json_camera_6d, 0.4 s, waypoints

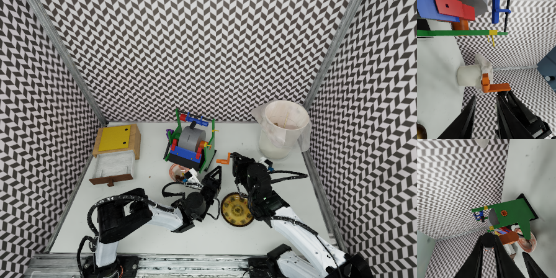R 103 68 781, -29 -57 77, -3 81 59, 17. L 41 126 804, 44 -75 50, -3 -56 -83, 34. Camera 887, -1 -63 -78
{"right": {"position": [0.103, 0.068, 0.781], "rotation": [0.956, -0.150, 0.253, -0.029, 0.808, 0.588], "gripper": 0.017}, "left": {"position": [0.041, 0.126, 0.804], "rotation": [-0.899, -0.347, 0.267, -0.028, -0.563, -0.826], "gripper": 0.034}}

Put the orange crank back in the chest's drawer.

{"right": {"position": [0.103, 0.068, 0.781], "rotation": [0.956, -0.150, 0.253, -0.029, 0.808, 0.588], "gripper": 0.001}, "left": {"position": [0.050, 0.111, 0.816], "rotation": [-0.898, -0.360, 0.252, -0.008, -0.560, -0.829], "gripper": 0.034}}
